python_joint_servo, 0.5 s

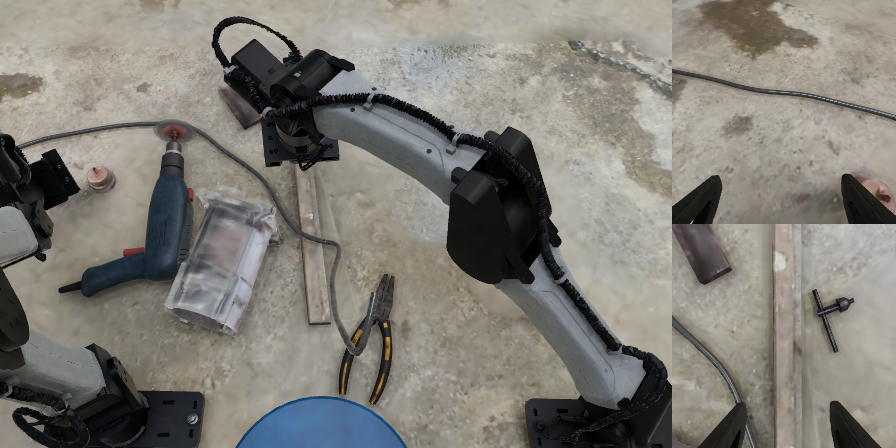R joints 51 145 137 -64 15 41, 386 97 79, 38 6 -92, 13 -99 -1, 57. L joints 30 86 29 21 -2 -1, 327 505 80, 68 44 -58, 53 -85 -1, 86. Camera -107 26 775, 47 2 -88, 2 -100 -1
right.servo_j([0.889, 2.539, 2.390, -1.121, 0.263, 0.716])
right.gripper.move(0.057)
left.servo_j([0.519, 1.497, 0.504, 0.370, -0.037, -0.016])
left.gripper.move(0.086)

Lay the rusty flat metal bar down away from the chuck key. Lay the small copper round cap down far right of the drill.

right.servo_j([0.888, 2.551, 2.269, -1.010, 0.261, 0.709])
left.servo_j([0.463, 1.518, 0.486, 0.435, 0.292, 0.194])
